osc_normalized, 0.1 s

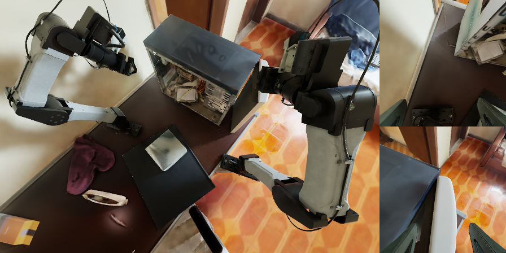R 249 -257 400, 76 16 -63, 21 -98 1, 68. L 189 289 312, 45 0 -89, -3 -100 -1, 92. Camera -116 -115 767, 30 12 -95, 33 -94 -2

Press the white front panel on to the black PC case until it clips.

[0.020, 0.003, -0.039, -0.005, 0.023, -0.014, -0.48, 0.000, 0.000, 0.000, 0.000, 0.000, 0.000, -1.00]
